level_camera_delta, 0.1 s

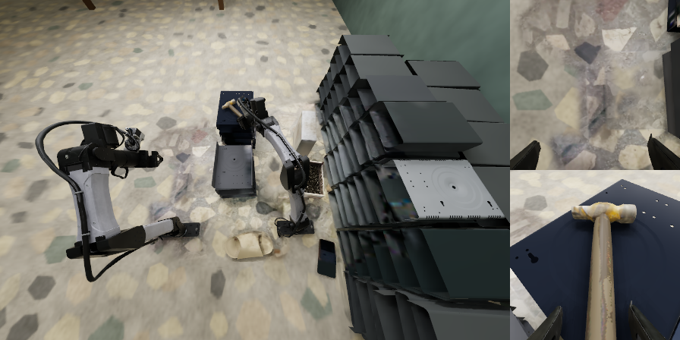R -67 608 584, -57 53 63, 74 0 67, 56. L -450 544 289, -2 89 46, 100 1 2, 92. Camera 853, 1 91 41, 100 -1 0

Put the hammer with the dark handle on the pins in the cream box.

R504510502497503499457 L500500500
